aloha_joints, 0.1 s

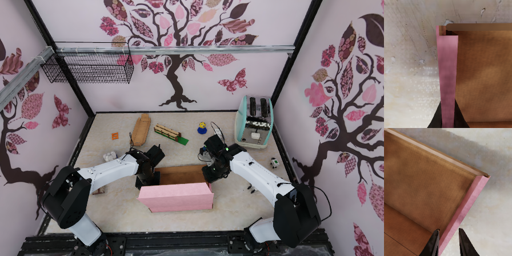R joints 30 80 60 -57 -10 4, 231 -142 116, 12 26 -96, 46 -87 -18, 26. L joints -38 97 62 -53 3 -38, 226 113 42, 1 -6 -100, 1 -100 6, 9. Camera -143 -54 879, 65 -2 -76, -3 -100 0
[-0.656, 1.690, 1.080, -0.918, 0.056, -0.666, 0.09, 0.525, 1.403, 1.052, -0.996, -0.172, 0.066, 0.28]

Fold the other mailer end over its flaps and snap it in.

[-0.654, 1.689, 1.077, -0.958, 0.020, -0.653, 0.00, 0.458, 1.262, 0.971, -0.877, -0.280, -0.157, 0.27]
